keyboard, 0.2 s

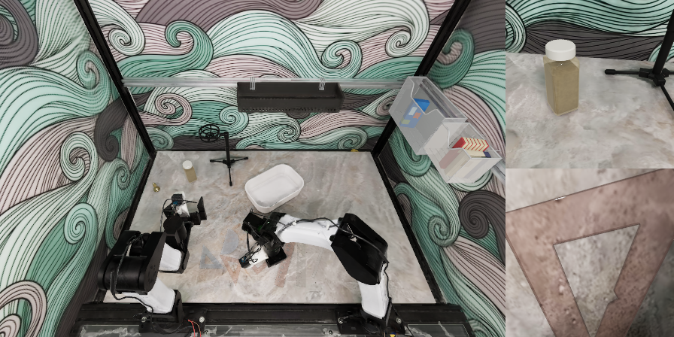R 62 871 317, 1 100 1, -42 0 91, 45. L -245 762 488, -3 14 99, 100 -7 4, 94. Camera 884, 0 76 65, 100 0 0

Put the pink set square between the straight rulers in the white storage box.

R> x5
